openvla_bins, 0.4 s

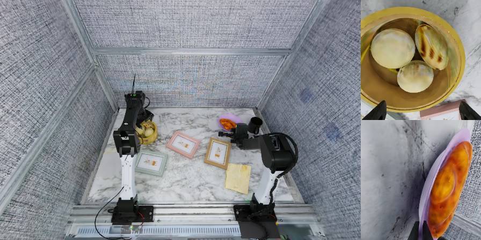R 370 87 1050, 7 -20 98, 5 -98 -20, 6. L -228 26 983, 7 57 82, 66 -64 39, 78. Camera 886, 0 -65 -76

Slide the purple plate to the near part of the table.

128 109 104 132 129 127 0 128 128 128 129 128 128 209
